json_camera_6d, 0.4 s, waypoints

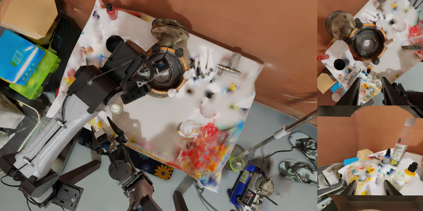R -190 63 898, -50 -84 22, 86 -50 5, 58. L -55 -70 761, 29 -12 95, 41 91 -1, 44. Camera 972, 1 -10 -100
{"right": {"position": [-0.190, 0.063, 0.898], "rotation": [-0.073, -0.217, -0.973, 0.863, -0.504, 0.048], "gripper": 0.058}, "left": {"position": [-0.055, -0.070, 0.761], "rotation": [0.865, -0.393, -0.313, 0.411, 0.912, -0.010], "gripper": 0.044}}

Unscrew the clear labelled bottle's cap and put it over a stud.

{"right": {"position": [-0.190, 0.063, 0.898], "rotation": [-0.072, -0.218, -0.973, 0.862, -0.505, 0.049], "gripper": 0.059}, "left": {"position": [-0.159, -0.116, 0.754], "rotation": [0.911, -0.143, -0.386, 0.144, 0.989, -0.026], "gripper": 0.044}}
